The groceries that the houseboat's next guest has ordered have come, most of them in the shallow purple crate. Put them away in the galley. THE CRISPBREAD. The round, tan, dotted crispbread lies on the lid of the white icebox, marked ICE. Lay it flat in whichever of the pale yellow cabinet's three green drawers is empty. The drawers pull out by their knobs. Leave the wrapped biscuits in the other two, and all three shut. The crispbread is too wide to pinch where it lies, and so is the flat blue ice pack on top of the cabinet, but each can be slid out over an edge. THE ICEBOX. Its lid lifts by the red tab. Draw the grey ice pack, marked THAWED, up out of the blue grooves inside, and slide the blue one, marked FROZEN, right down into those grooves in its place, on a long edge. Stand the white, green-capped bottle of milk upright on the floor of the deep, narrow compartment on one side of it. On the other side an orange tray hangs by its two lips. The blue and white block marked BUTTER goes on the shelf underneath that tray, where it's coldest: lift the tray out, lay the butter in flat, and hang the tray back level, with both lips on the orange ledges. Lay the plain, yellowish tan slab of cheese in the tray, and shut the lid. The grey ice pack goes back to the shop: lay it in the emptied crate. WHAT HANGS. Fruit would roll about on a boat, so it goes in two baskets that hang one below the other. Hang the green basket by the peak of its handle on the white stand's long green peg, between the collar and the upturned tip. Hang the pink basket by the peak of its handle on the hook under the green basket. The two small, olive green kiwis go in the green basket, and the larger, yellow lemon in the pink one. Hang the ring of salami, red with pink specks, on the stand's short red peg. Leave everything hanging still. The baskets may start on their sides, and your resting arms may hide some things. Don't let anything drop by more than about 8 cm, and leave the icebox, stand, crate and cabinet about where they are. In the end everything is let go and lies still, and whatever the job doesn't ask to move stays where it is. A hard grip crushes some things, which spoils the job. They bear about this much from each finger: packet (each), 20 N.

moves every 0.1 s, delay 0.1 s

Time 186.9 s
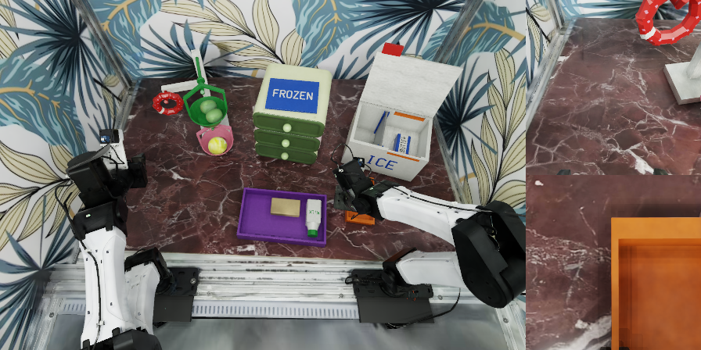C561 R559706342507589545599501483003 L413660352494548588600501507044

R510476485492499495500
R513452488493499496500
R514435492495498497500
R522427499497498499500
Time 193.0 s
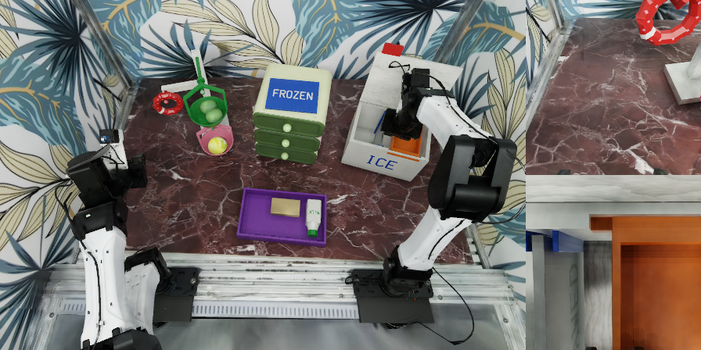C561 R595685386513593534594499467019 L413660352494548588600501507044

R487458477498490500500
R481453476500482501500
R470464472500473501500
R460475471500466501500
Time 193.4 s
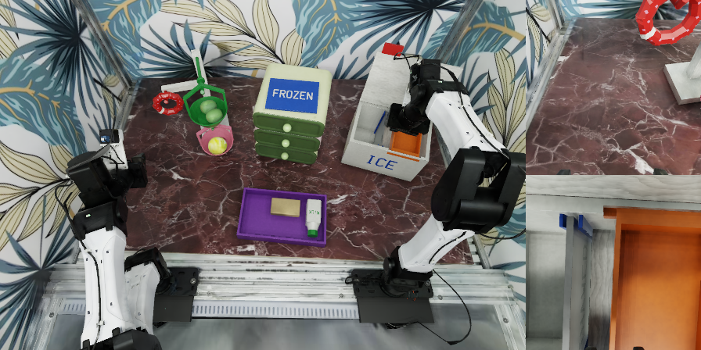C561 R593670381510592538597499477019 L413660352494548588600501507044

R448489466499460501500
R441501459498458501500
R435511452497457501500
R433513450498457501500
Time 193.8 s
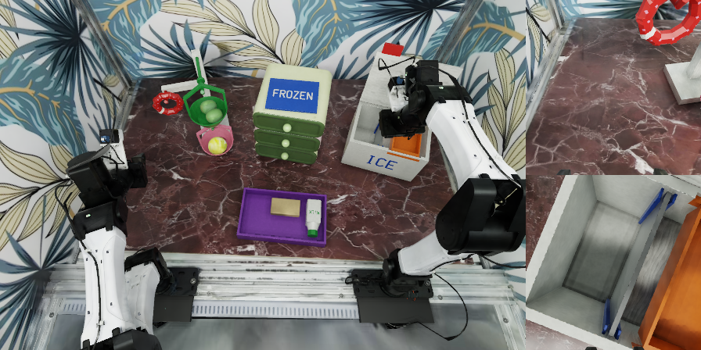C561 R577666371495591541599498516019 L413660352494548588600501507044

R432514450498457501500
R433514451499458501500
R433515452499458501500
R434517452500458502500
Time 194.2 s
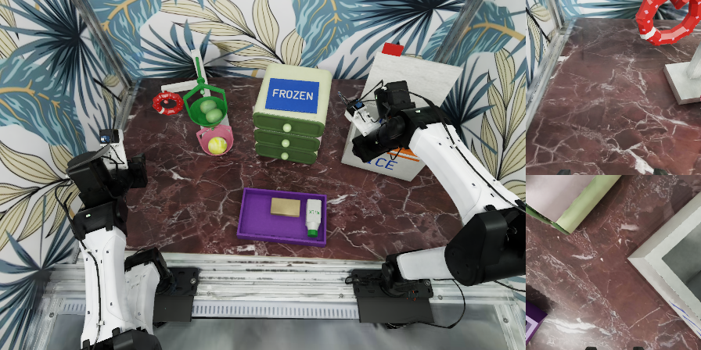C561 R558669359481592535585497553019 L413660352494548588600501507044

R435518454500458502500
R437518455501458503500
R442522458501459502500
R446526460501459502500
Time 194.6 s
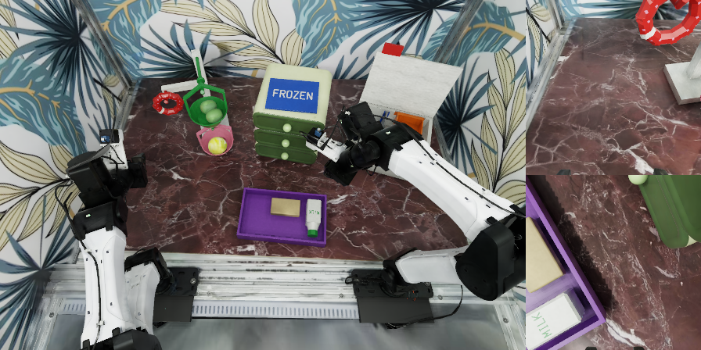C561 R534674344466591523550496587019 L413660352494548588600501507044

R457528467499465502500
R466530473498471501500
R479527479496479500500
R486523481496485500500
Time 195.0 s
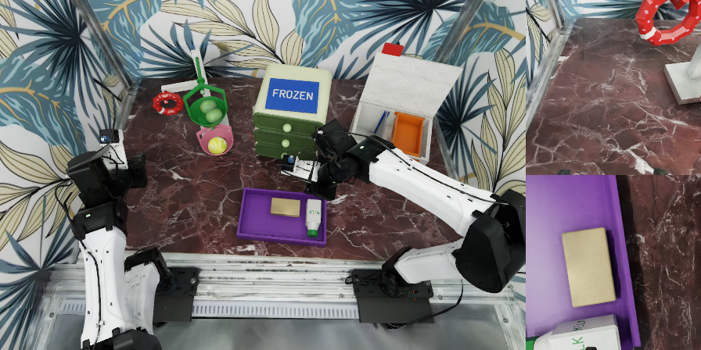C561 R523681336461591513521495598019 L413660352494548588600501507044

R492516485496491500500
R495513487496494500500
R497511489495496500500
R497510489495497500500
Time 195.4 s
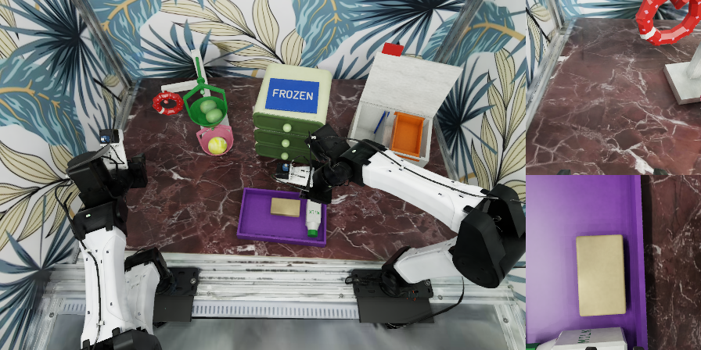C561 R521682335460591511515495599019 L413660352494548588600501507044

R498511489495497499500
R498510489495498499500
R499509491495498499500
R500506494497499500500
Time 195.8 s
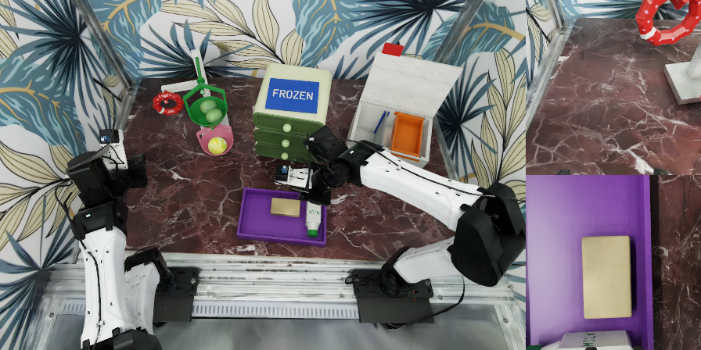C561 R521684334460591508513497599019 L413660352494548588600501507044

R500502496
R501501498
hold
hold
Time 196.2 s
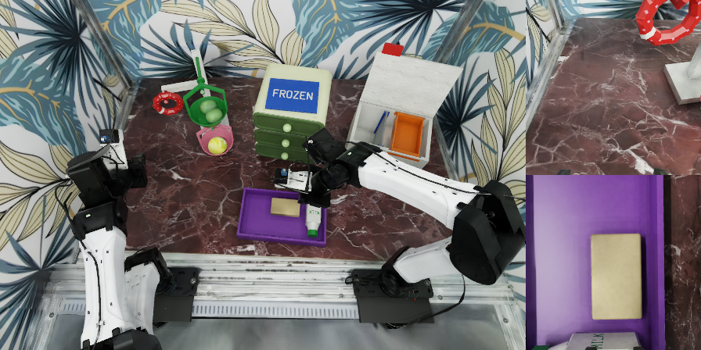C561 R521685333460591506513499599019 L413660352494548588600501507044

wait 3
R489511504502500502540
R478523508504501504540
R476532506503501503524
R478535505501501501500
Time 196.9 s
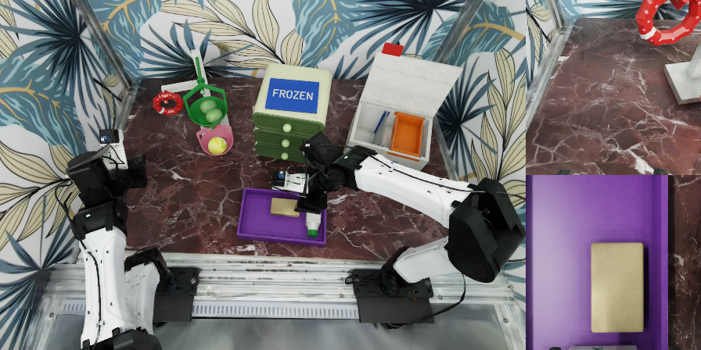C561 R517691332459591506510499599060 L413660352494548588600501507044

R483528508
R486523509502503501500
R490520509502503500500
R492518508501503500500
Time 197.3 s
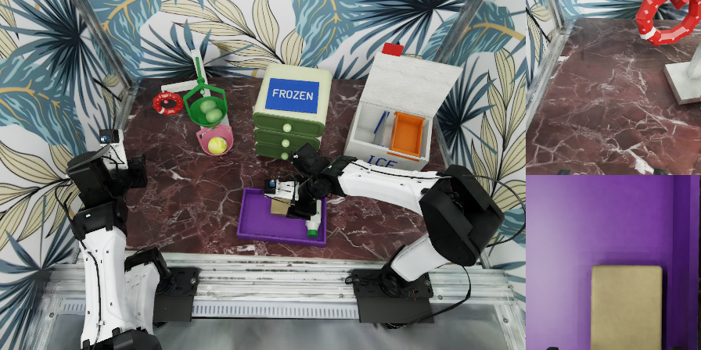C561 R513699332458591505509499600061 L413660352494548588600501507044

R494518506501503499500
R496518503500502498500
R498514502500502498500
R499509503500502498500
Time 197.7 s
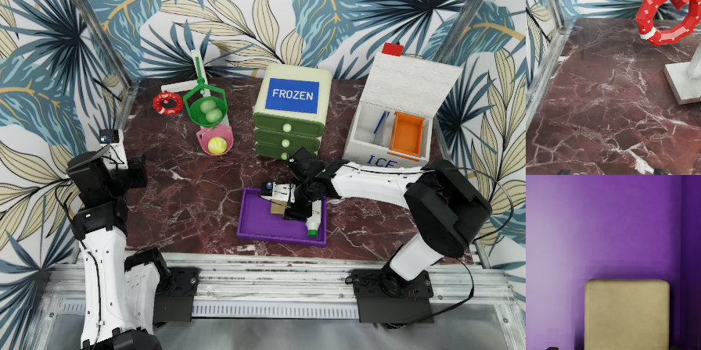C561 R511703333458590505509499600061 L413660352494548588600501507044

R501507503500503498500
R502507502500503497500
R502507501499503497500
R502507501499502497500
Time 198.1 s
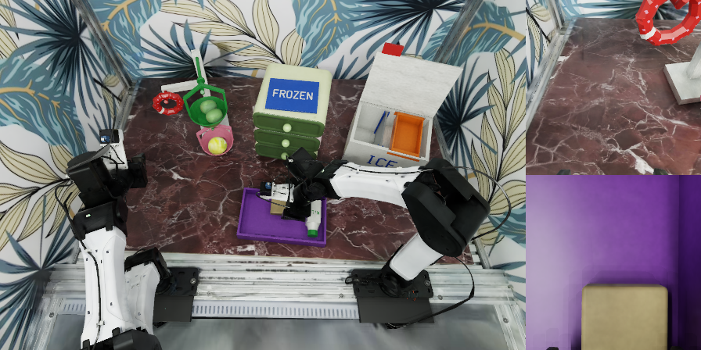C561 R510704333457590505510499599061 L413660352494548588600501507044

R503507501499502497500
R502504501
hold
R500497501
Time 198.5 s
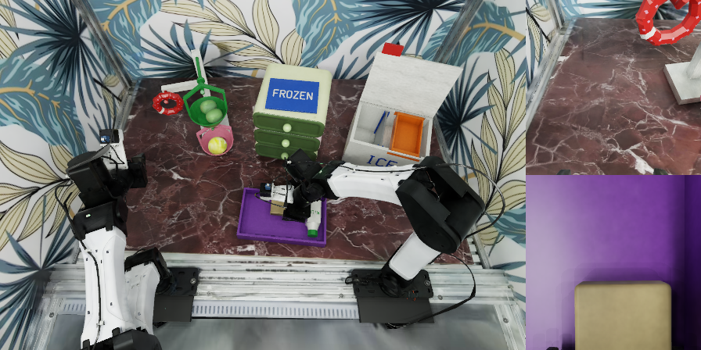C561 R511706334460592505512500599061 L413660352494548588600501507044

R499497501
R499497501
R499497501
R498497501
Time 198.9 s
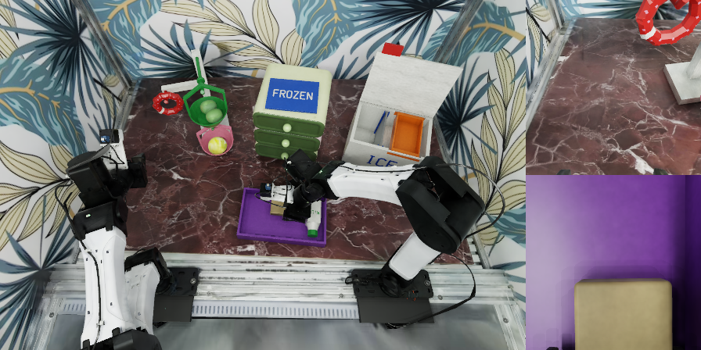C561 R511706333461592505512500599061 L413660352494548588600501507044

R498497501
R498497501
R498497501
R498497501
R499497501
R499498501
hold
R499498501501500501495
R500499501501500501495
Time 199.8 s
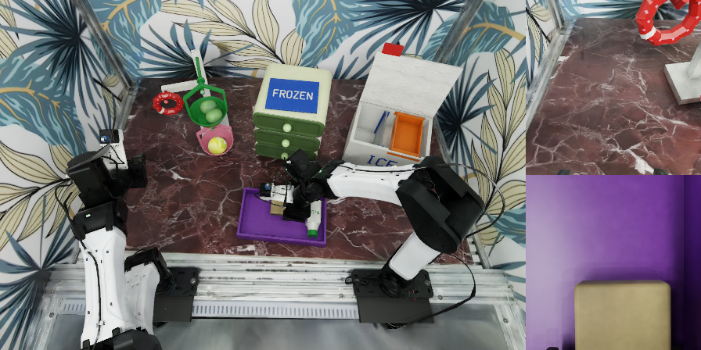C561 R511706333460592505512500599060 L413660352494548588600501507044

R500499501501500501492
R500499500501500501492
R500500500500500501492
R500501500500500500492
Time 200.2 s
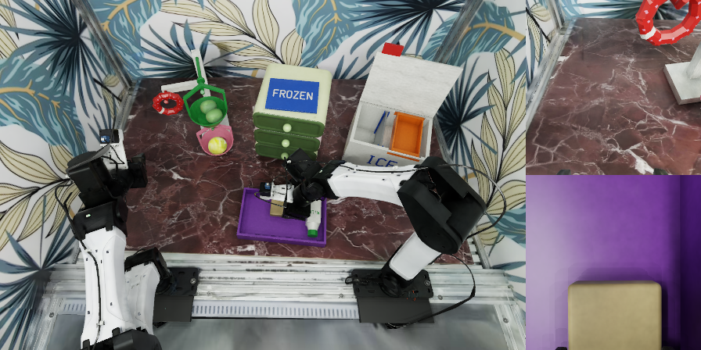C561 R511705334460591506512499599050 L413660352494548588600501507044

R501502500500500500492
R501501500500500500492
R501501500500500500492
R501502499500500500495
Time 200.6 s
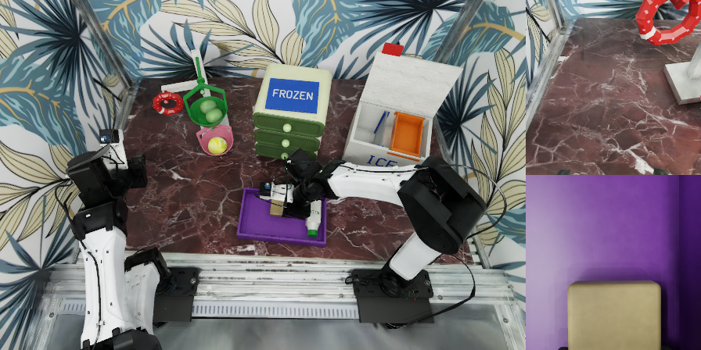C561 R511705334460591506512499599048 L413660352494548588600501507044

R501502499500500500506
R505492495498500498500
R510482491495500495500
R514463493495503496500
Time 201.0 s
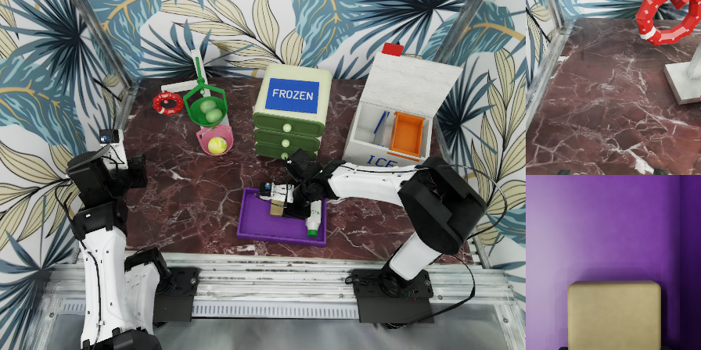C561 R512704333461592504512500599048 L413660352494548588600501507044

R513445498497506497500
R525445506499515499500
R539454510499523499500
R558469512497531497500
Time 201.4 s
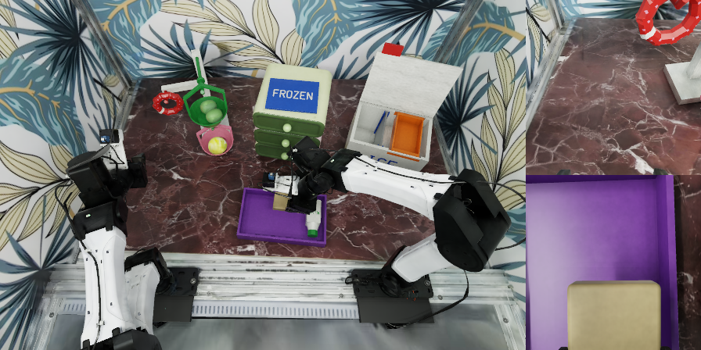C561 R515689333459591508518499598048 L413660352494548588600501507044

R565476512496534496500
R567482512495535496500
R566484512495534496500
R564486516495534497500
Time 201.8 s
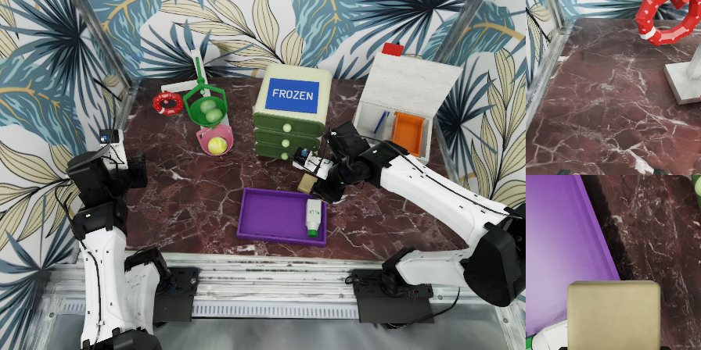C561 R536678340465590524554499584048 L413660352494548588600501507044

R563486518496534497500
R561484523497535498500
R558480528499535499500
R557478534501535500500
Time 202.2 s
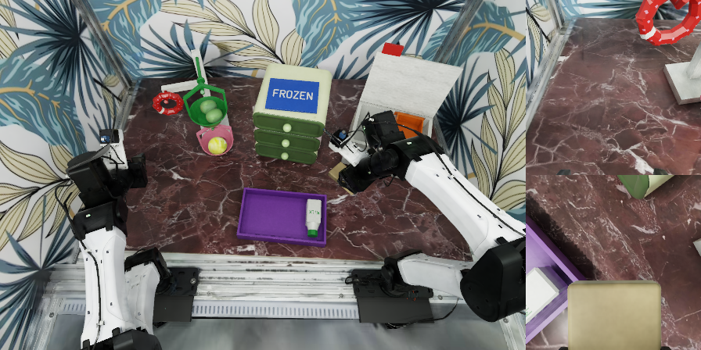C561 R557674346476592532581500559048 L413660352494548588600501507044

R557480536501535500500
R557485539499535499500
R557488540498536499500
R557490543498536499500
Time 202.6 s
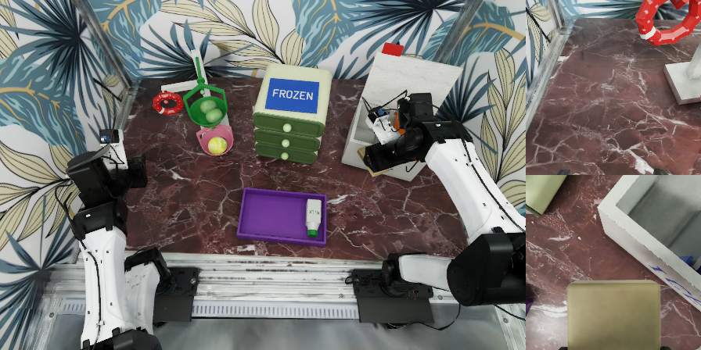C561 R575669358489591539597500526048 L413660352494548588600501507044

R557491544499537500500
R556493545499536500500
R555495546499536499500
R547496541500530499500
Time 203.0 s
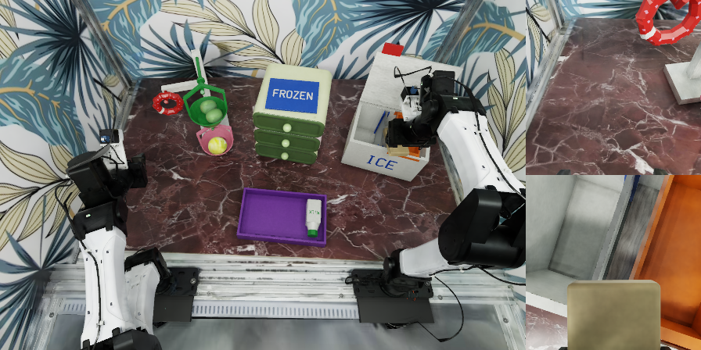C561 R592667372502592539600501491048 L413660352494548588600501507044

R539497534500525499500
R529497523500518499500
R522496519500513499500
R516498511499509498500
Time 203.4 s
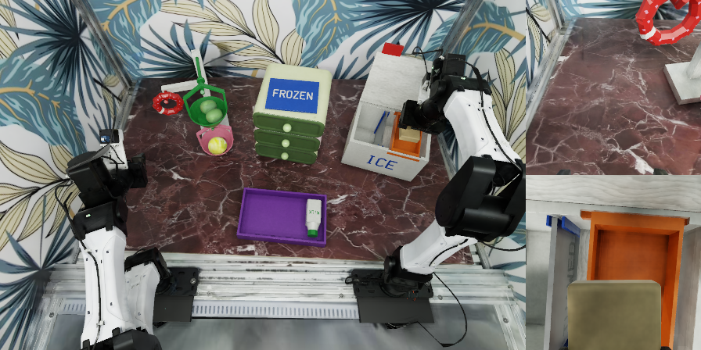C561 R600667380509592539596502473048 L413660352494548588600501507044

R511499506499506498500
R509500502499504498500
R508500502499503498500
R508500502499503498500
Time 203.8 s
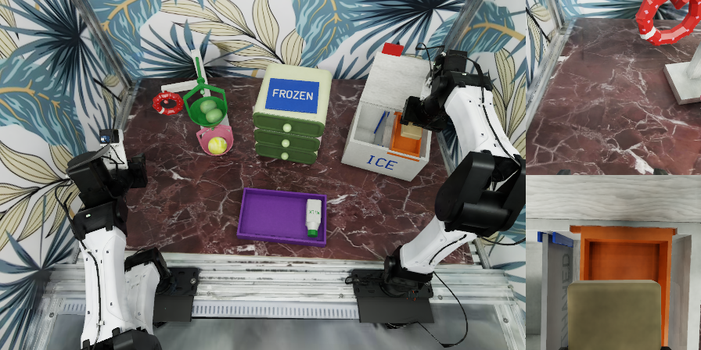C561 R602667382511592538595502470048 L413660352494548588600501507044

R508500502499503499500
R507500502499503499500
R505500502
R502500501
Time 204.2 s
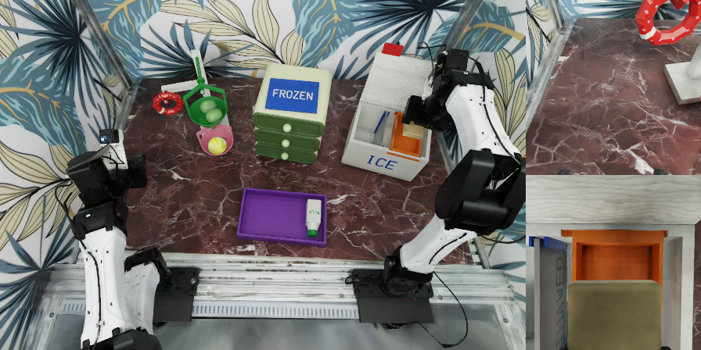C561 R604667382512592537595500468048 L413660352494548588600501507044

hold
hold
hold
R501510505503500499500
R502520510506501499500
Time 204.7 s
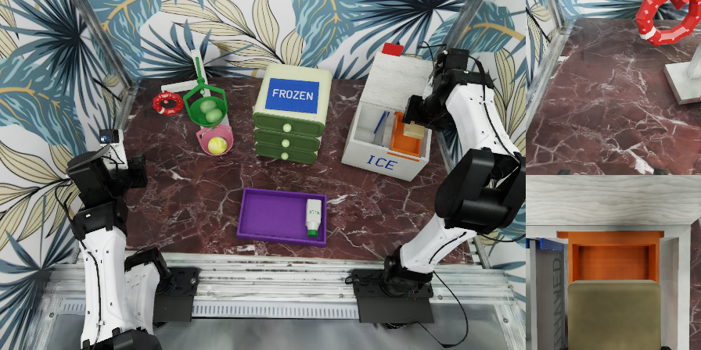C561 R604667382513592537594500467048 L413660352494548588600501507044

R502529508505501499500
R501531503503501500500
R501523503503500499500
R501520503
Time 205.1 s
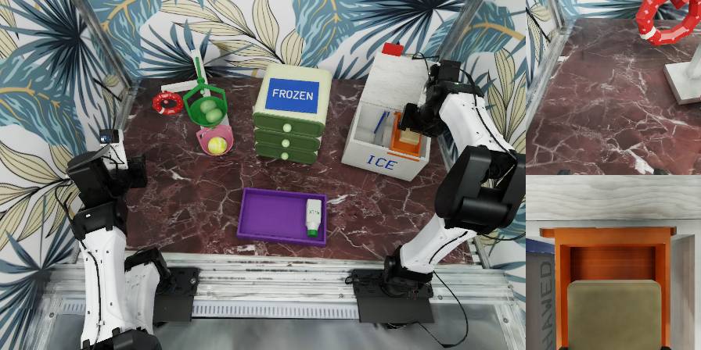C561 R604676382513592538594500466048 L413660352494548588600501507044

R501519501502500500500
R500519499500500500500
R500513499
R500510499
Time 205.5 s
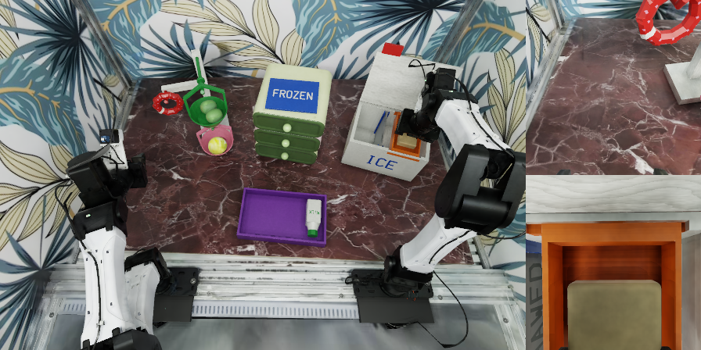C561 R604680383514591538594500466048 L413660352494548588600501507044

R500508499
R499508498
R499508498
R499508497
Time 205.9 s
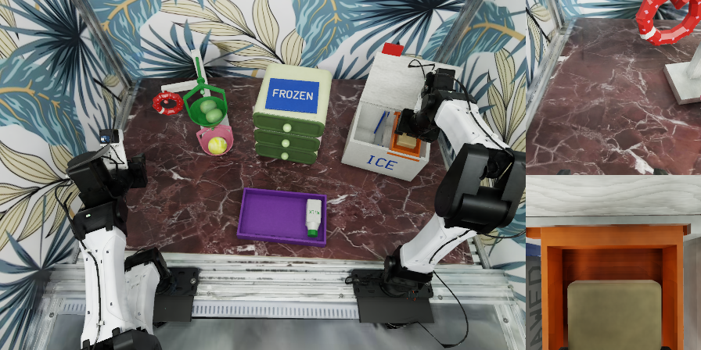C561 R605680383514591539594500466048 L413660352494548588600501507044

R499506498
R500503499
hold
hold
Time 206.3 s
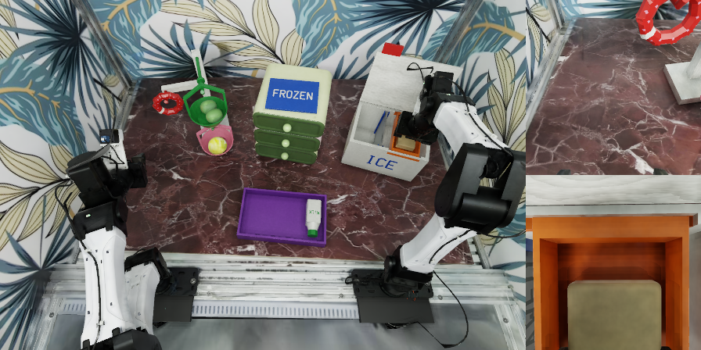C561 R604682382514591538594500466048 L413660352494548588600501507044

hold
hold
R500500499500500500514
R500500499500500500508
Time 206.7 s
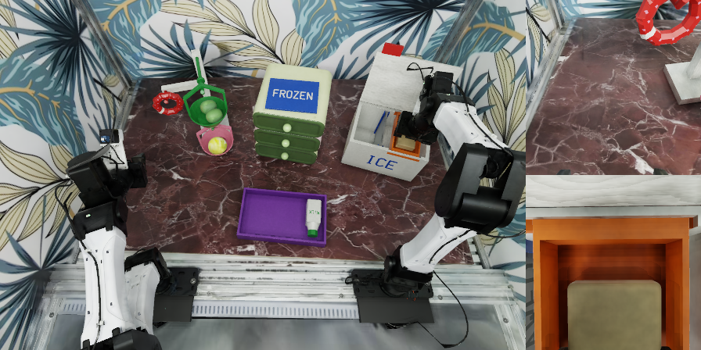C561 R604682382514591538594500466052 L413660352494548588600501507044

hold
hold
hold
hold
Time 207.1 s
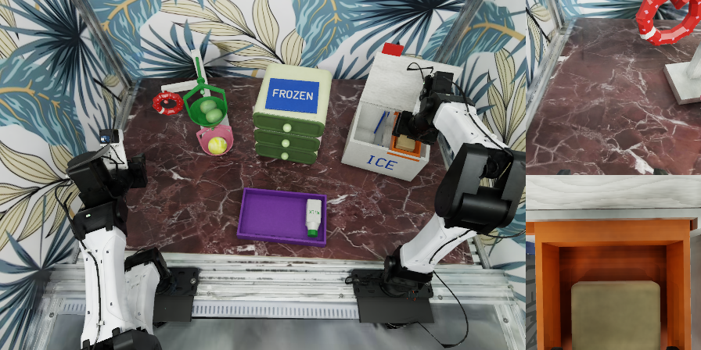C561 R604682382514591539594500466056 L413660352494548588600501507044

hold
R498489491498500500500
R496479483497501501500
R487468475500501500500
R479458470505501499500
R465464461510500498500
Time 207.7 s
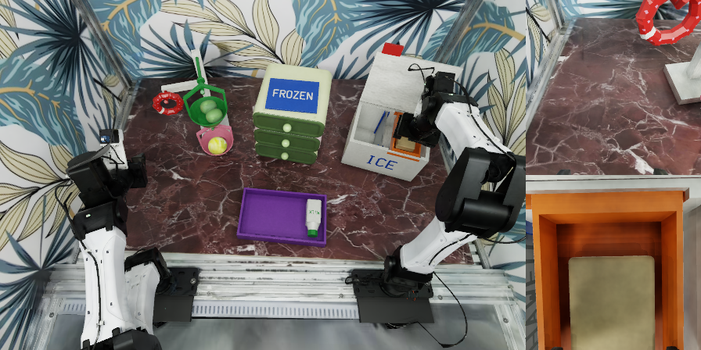C561 R603676377515591538593500464056 L413660352494548588600501507044

R451479451510499498500
R445495444508499498500
R448499446509501498500
R452500449511503498500
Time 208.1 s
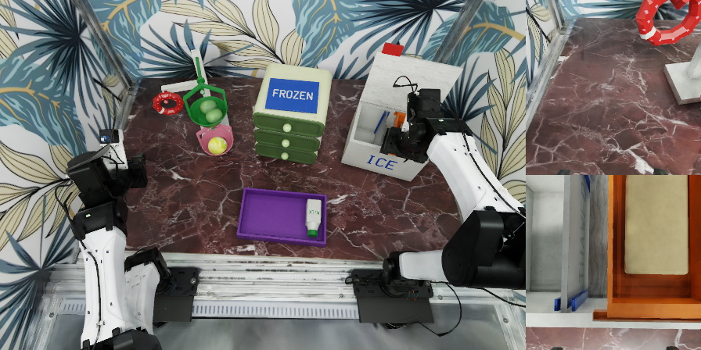C561 R584673359514588546595500470056 L413660352493548588600501507044

R454500450512505498500
R455503451513506499500
R457506450513508500500
R458510449512508501500
